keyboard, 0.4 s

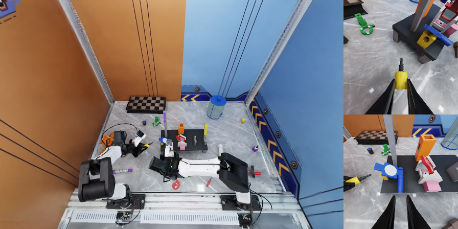R -19 793 376, -1 53 85, 100 0 2, 21. L -181 832 426, 64 65 42, 66 -18 -73, 24. Camera 897, -1 77 64, 100 1 0

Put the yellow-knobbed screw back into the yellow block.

R> x1 L> r41 w16 k8 e16 l8 x24
